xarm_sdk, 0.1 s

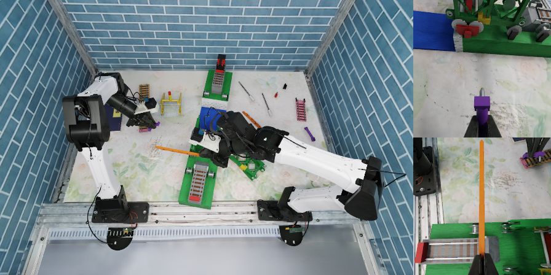R 149 4 213, 14 69 -71, 98 -21 -1, 5. L 321 203 122, -24 -73 -64, -97 19 14, 9. Camera -171 13 890, 49 -3 -87, -1 -100 2
right.set_servo_cartesian([149.1, 4.2, 213.2, -178.9, -45.0, 77.3])
right.set_gripper_position(50)
left.set_servo_cartesian([321.1, 202.9, 122.4, 167.5, -49.0, -91.5])
left.set_gripper_position(85)

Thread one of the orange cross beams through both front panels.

right.set_servo_cartesian([144.5, -38.0, 218.8, -178.3, -44.2, 78.9])
right.set_gripper_position(0)
left.set_servo_cartesian([310.2, 179.3, 137.9, 174.5, -59.1, -96.7])
left.set_gripper_position(0)
